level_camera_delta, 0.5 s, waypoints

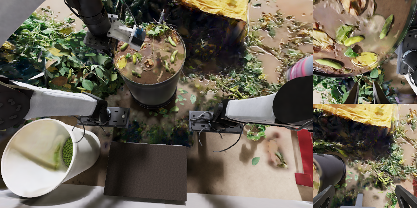R 281 250 353, 0 89 46, 100 2 -3, 95. L -150 365 279, -1 100 -1, -21 -1 -98, 24. Camera 745, -2 96 27, 100 3 0

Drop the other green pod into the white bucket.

R500500500 L569513450501544500501
